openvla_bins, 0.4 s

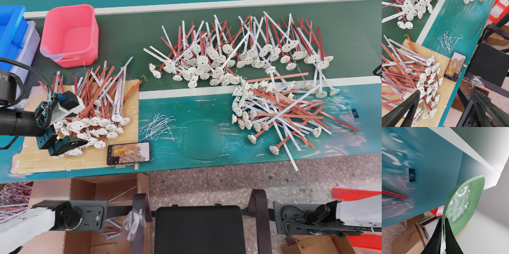R 685 -63 617, 63 15 76, 74 -42 -53, 4. L -313 3 527, 46 9 88, 49 80 -34, 91. Camera 708, 0 -37 -93

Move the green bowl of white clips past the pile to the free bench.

152 134 155 129 131 135 0 128 128 128 128 128 128 255
